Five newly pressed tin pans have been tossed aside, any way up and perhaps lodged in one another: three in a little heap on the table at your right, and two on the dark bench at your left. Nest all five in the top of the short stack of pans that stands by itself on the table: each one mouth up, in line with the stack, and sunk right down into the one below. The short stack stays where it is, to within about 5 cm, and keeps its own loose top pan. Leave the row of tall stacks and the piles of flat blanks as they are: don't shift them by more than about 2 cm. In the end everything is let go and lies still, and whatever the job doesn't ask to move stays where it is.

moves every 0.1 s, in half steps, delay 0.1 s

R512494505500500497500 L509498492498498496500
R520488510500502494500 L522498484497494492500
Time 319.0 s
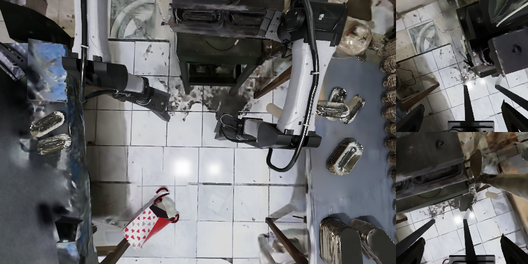C586 R567641335517589542593499464092 L462642372516590540593500464092

R539478519501502490500 L539496471495490485500
R556460528505502486500 L551494460494486479500
R569448531507502480500 L559488448491480474500
R575444529508502475500 L564484442490478469500
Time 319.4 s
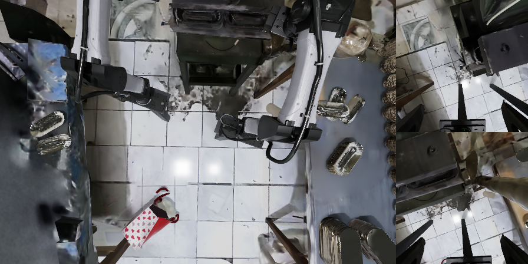C586 R575638339521589541592495462092 L470642367521590537594491468092

R581444529507502474500 L569484441488476465500
R584444526507504474500 L569486441486476464500
R585446525506504476500 L570486439484476464500
R586450520506506476500 L571484440481476464500
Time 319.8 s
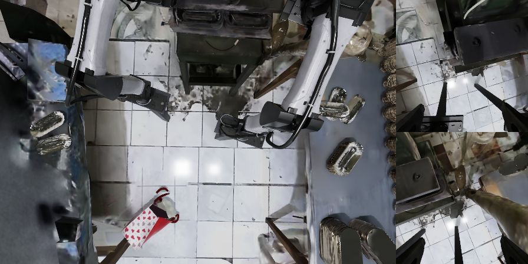C586 R588632345531585542590488459092 L482641357531589534594476477092

R587452516506510478500 L572486443479478463500
R589456512506512481500 L570486445476478463500
R591462506508516485500 L572486446475480465500
R592470499506520490500 L575484446472480465500
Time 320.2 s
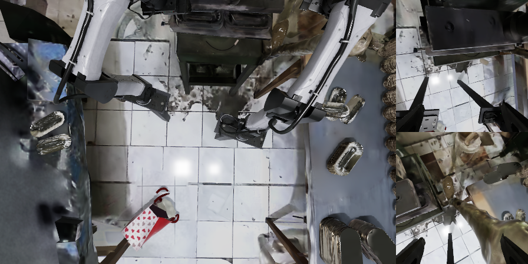C586 R602628347539582542586484451092 L494639349542586527591460486092

R592476493507522495500 L575486449471482466500
R590482489507524498500 L575486451468482469500
R585488482509526502500 L578488454467484471500
R581494478510526506500 L580490458466486472500
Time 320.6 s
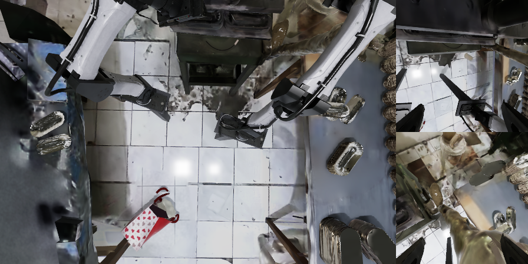C586 R615628345544582537579484441092 L504638343552583521585447496092

R576498474512528511500 L581492460463486475500
R573502471515528513500 L581492460463488478500
R570506469515528516500 L583490461463488478500
R569508465515530516500 L583486464463490478500
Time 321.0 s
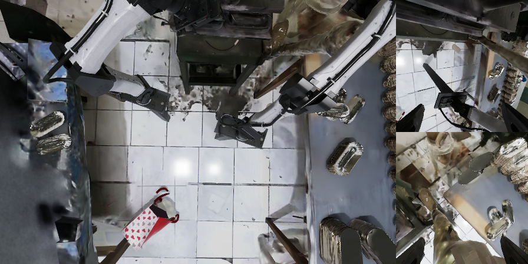C586 R630631338544584532567493426092 L519638337561579510578438510092

R563510462515528516500 L581482462463490478500
R558514458515528516500 L583480461463490478500
R554518454515528516500 L584476459463492478500
R552524453514528518500 L583474461463492478500
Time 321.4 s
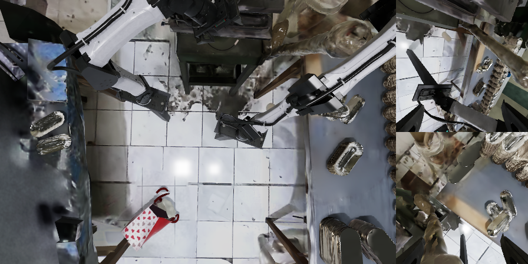C586 R639634332541586531556503418092 L531638333567575501573435522092

R552538447508528518500 L583472461462492480500
R551546446504528520500 L583468461463492481500
R548556446501528520500 L576468463465494482500
R545558446501528520500 L569468465468494482500
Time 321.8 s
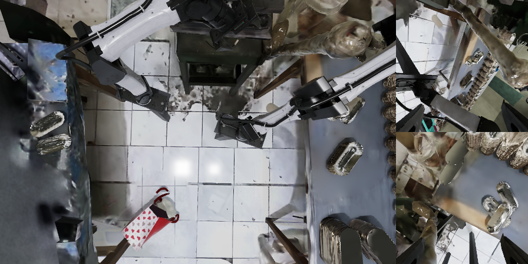C586 R647640322537589526542509410092 L544638329572569492566434535092

R544558451500528518500 L556470470471496485500
R542556452500528516500 L549468471475496486500
R541558454498528514500 L540470476481498488500
R539560449497528516500 L531470480485500490500
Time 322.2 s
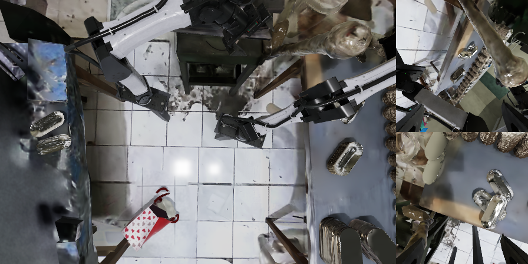C586 R653649313532593520527511404092 L552637326576564487562436545092

R538562448495528514500 L520472486490500491500
R539564447494528513500 L513472488492502491500
R535566445492528512500 L511472488494502492500
R533566444489528512500 L509474490497504492500
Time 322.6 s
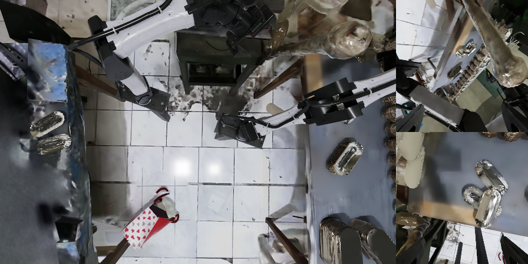C586 R658659305526595514513511401092 L554637325576563485561437548092

R532568443487528512500 L509474490498504493500
R532572443487528512500 L509474490498504493500
R528578447487524512500 L507478493498502493500
R524574455488520511500 L504488496
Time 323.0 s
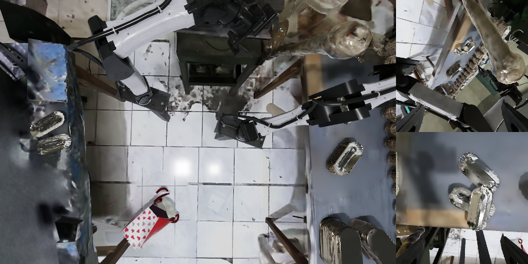C586 R662670297520598506499506400092 L555635324578561484560436548092

R516556466491514508500 L501494499
R513548477492510506500 L501496499
R513542482493508505500
R512544484493506505500
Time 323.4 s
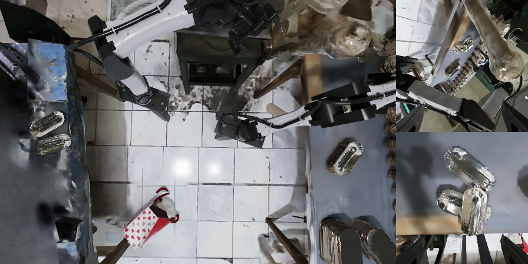C586 R663679295515599503494503400092 L555634324578560483560436548092

R510534485495506503500
R509530484495506503500
R510526485494504500500
R509528487493504502500
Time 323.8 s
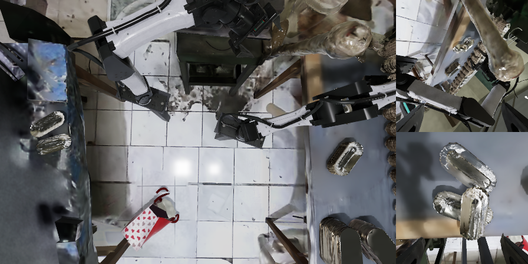C586 R664682294514599502493503400092 L555634324578560483560436548092

R508528488495504503500
R508524488495504503500
R508524488496504502500
R508524488494504500500
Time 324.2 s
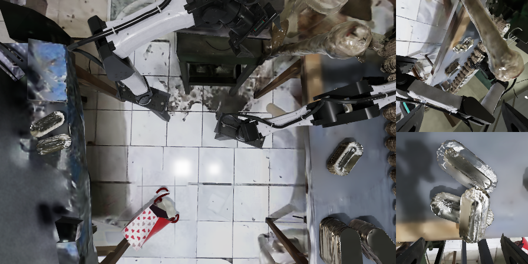C586 R664685294512599501493502400092 L555634324578560483560436548092

R508522488494504500500
R508516488494502500500
R508512488
R508510488
